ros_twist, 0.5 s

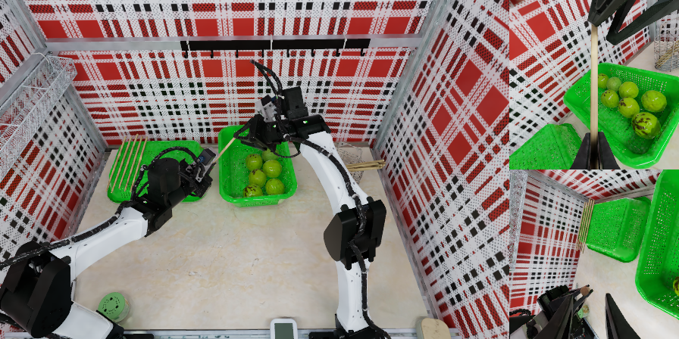R 472 -31 326, 33 81 -48, 22 -56 -80, 30. L 425 60 264, 83 -51 -25, -56 -73 -39, 6. Camera -125 -70 903, 64 0 -77, -1 -100 -1

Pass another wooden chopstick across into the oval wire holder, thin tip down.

right_twist: {linear: {x: 0.011, y: 0.023, z: -0.013}, angular: {x: 0.01, y: 0.00, z: -0.01}}
right_gripper: {position: 0.030}
left_twist: {linear: {x: -0.001, y: 0.000, z: -0.003}, angular: {x: 0.01, y: 0.00, z: 0.01}}
left_gripper: {position: 0.000}
